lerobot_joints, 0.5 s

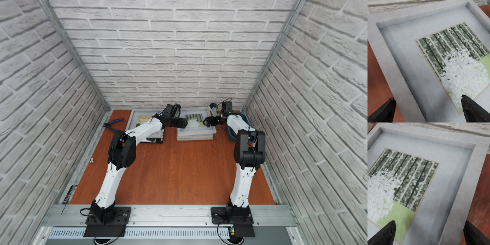R joints -2 123 96 -28 -28 -17, 541 -243 99, 51 45 -73, 46 -86 -20, 87. L joints -32 137 116 -25 6 -15, 528 -46 96, 52 -45 -72, -41 -88 25, 83. Camera -45 -57 802, 63 -1 -78, 0 -100 1
{"right_j1.pos": -1.9, "right_j2.pos": 123.4, "right_j3.pos": 96.5, "right_j4.pos": -28.3, "right_j5.pos": -27.6, "right_j6.pos": -17.2, "right_grip.pos": 92, "left_j1.pos": -31.5, "left_j2.pos": 137.5, "left_j3.pos": 116.0, "left_j4.pos": -24.9, "left_j5.pos": 6.3, "left_j6.pos": -14.6, "left_grip.pos": 88}

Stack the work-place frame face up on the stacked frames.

{"right_j1.pos": -0.7, "right_j2.pos": 124.6, "right_j3.pos": 95.0, "right_j4.pos": -27.7, "right_j5.pos": -32.9, "right_j6.pos": -17.8, "right_grip.pos": 91, "left_j1.pos": -32.7, "left_j2.pos": 139.7, "left_j3.pos": 115.6, "left_j4.pos": -17.6, "left_j5.pos": 7.7, "left_j6.pos": -14.2, "left_grip.pos": 87}
